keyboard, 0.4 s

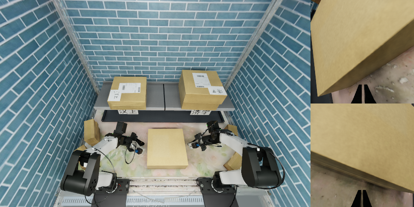R 240 805 328, -75 65 7, -29 -42 86, 2. L -69 804 329, 77 62 13, -38 62 -69, 3. Camera 881, 1 77 64, 100 -2 0

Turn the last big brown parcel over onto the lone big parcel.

-
